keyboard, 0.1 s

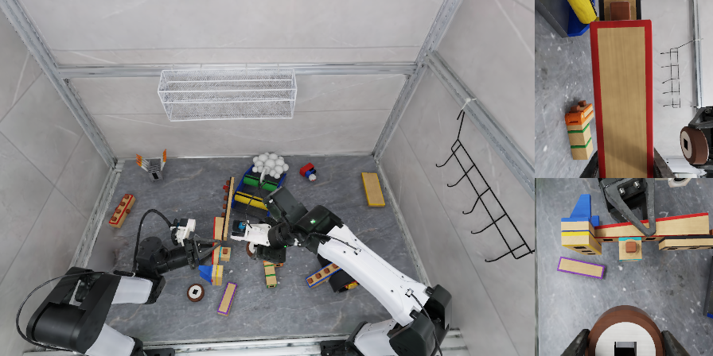R -15 690 299, -56 82 10, 8 -7 99, 51. L -137 782 344, 92 10 39, 12 -99 -5, 31. Camera 912, 2 79 61, 100 -2 0

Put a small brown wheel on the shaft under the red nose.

R> a7 f1 w2 x41 L> x31
